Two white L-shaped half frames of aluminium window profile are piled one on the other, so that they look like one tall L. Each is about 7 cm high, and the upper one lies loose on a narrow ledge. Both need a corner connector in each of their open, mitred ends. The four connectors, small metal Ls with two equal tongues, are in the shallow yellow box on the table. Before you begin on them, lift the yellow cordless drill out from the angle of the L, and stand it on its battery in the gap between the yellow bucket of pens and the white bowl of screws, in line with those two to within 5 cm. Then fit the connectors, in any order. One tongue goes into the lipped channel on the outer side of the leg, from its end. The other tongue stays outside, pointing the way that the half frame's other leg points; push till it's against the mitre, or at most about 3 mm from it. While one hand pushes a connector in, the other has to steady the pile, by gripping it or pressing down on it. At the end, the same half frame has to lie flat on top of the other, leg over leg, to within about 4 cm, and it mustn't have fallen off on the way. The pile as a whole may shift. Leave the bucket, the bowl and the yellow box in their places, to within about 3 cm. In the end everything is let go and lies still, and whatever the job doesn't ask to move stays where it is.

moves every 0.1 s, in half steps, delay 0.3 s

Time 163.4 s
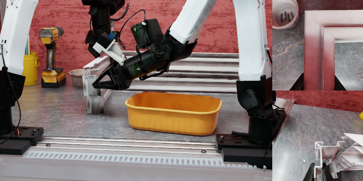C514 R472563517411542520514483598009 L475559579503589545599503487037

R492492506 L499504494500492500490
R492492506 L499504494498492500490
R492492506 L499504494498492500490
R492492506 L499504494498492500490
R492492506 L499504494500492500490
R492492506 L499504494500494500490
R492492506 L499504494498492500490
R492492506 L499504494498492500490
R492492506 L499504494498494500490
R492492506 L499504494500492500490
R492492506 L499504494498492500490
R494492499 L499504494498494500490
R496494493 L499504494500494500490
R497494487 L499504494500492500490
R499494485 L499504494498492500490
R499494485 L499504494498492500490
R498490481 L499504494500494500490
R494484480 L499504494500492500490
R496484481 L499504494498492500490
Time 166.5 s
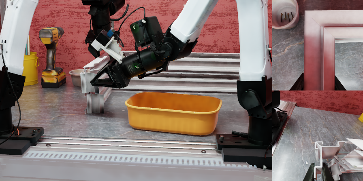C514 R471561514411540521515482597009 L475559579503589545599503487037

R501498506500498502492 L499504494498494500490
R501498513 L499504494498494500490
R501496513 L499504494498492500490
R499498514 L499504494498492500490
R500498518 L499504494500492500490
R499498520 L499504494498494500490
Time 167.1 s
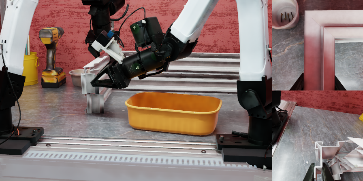C514 R472561514411540521514482597009 L475559579503589545599503487037

R497500522 L499504494498492500490
R493502519 L499504494498492500490
R492504517 L499504494498492500490
R492504515 L499504494498492500490
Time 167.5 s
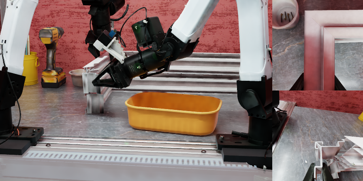C514 R473561515411540521515483597009 L475559579503589545599503487037

R493502513 L499504494500492500490
R493500513 L499504494500492500490
R493500513 L499504494498494500490
R493498513 L499504494498492500490
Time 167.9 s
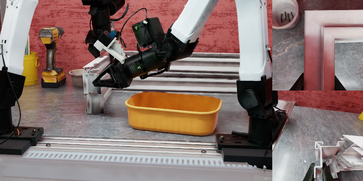C514 R473562516411540520515484598009 L475559579503589545599503487037

R493498511 L499504494498492500490
R497498505 L499504494498492500490
L499504494498494500490
L499504494498494500490
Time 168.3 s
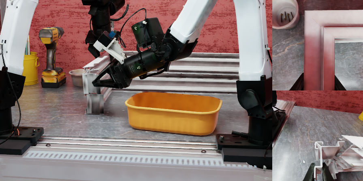C514 R472562517411540520514483598009 L475559579503589545599503487037

L499504494498492500490
L501504494500492500490
L499504494498492500490
L499504494498494500490
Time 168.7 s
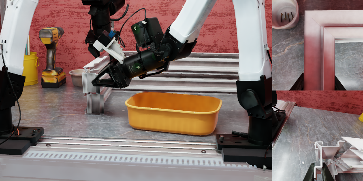C514 R472561518410540519513483598009 L475559579503589545599503487037

R500504500496500499492 L499504494498492500490
R498506500492502500492 L501504494498492500490
R498506500488502499492 L501504494500494500490
R498504500485502501492 L499504494498492500490
R498498501483500502492 L499504494498492500490
R499498504479500501492 L499504494498492500490
R501498506477502501492 L499504494498494500490
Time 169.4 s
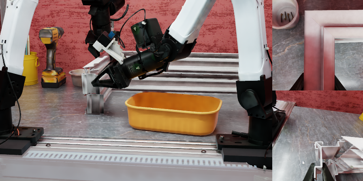C514 R471562518410540519514484598009 L475559579503589545599503487037

R501498506475502500492 L499504494498494500490
R498498508480504499492 L499504494498492500490
R498498510484504498492 L501504494498492500490
R499500506490504500492 L499504494498492500490
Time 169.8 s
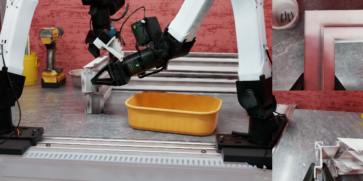C514 R471561519410540516514492599009 L475559579503589545599503487037

R499502504494502499492 L499504494498494500490
R499502504 L501504494500492500490
R499502504 L499504494498492500490
R499502504 L499504494498492500490
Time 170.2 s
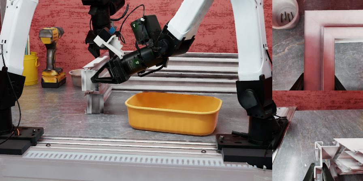C514 R471560520410540514515498599009 L475559579503589545599503487037

L499504494498492500490
L499504494498494500490
L499504494500492500490
L499504494498492500490
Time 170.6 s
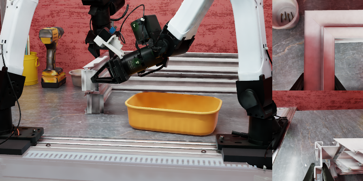C514 R471560520409540514514499599009 L475559579503589545599503487037

L499504494498492500490
L499504494498492500490
L499504494498492500490
L499504494498492500490
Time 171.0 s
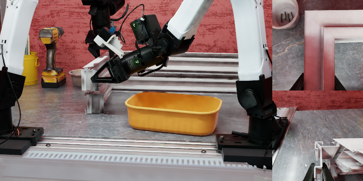C514 R471560520410540513515500599009 L475559579503589545599503487037

R498502501 L499504494498494500490
R497502505 L499504494498492500490
R498502510 L499504494498492500490
R497502512 L501504494498494500490
R497502514 L499504494498492500490
R498502518 L499504494498492500490
R499502522 L499504494498492500490
R500502525 L499504494498492500490
R500502525502506499492 L499504494498492500490
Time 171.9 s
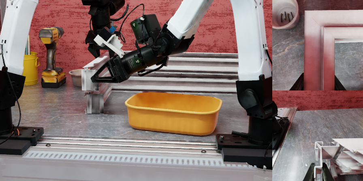C514 R471560520409541512513501599009 L475559579503589545599503487037

R502502527504506499492 L499504494498492500490
R502504527504508499492 L499504494498492500490
R502504525507508498492 L499504494498492500490
R500504525507510498491 L500504492498492500490
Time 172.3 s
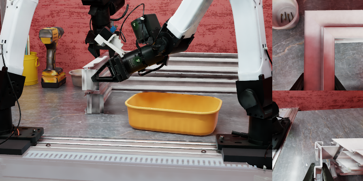C514 R471560521409541509512503599009 L475559579504589545599503487037

R500504525507510498491 L500504492498492500490
R500504525507510498491 L499504494498492500490
R500504525507510498491 L500504492498492500490
R500504525507510498491 L499504494498492500490
R500504525507510498491 L499504494498492500490
R500504525507510498491 L500504492498492500490
R500504525507510498491 L500504492498492500490
R500504525507510498491 L500504492498492500490
R500504525507510498491 L500504492498492500490
R502504525507510498491 L500504492498492500490
R502504519507510498491 L500504492498492500490
R502504511507510498491 L500504492498492500490
R503504505506510499491 L500504492498492500490
R503504503506510499491 L500504492498492500490
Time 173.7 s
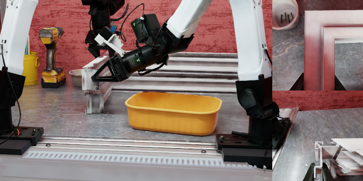C514 R471560521409541509511503599010 L475559580504589546599503487037

R504504507508512500491 L500504492498492500490
R504504507509510498491 L500504492498492500490
R504504509509510498491 L500504492498492500490
R502504509507510498491 L500504492498492500490
R502504509507510498491 L500504492498492500490
R504504509507510498491 L500504492498492500490
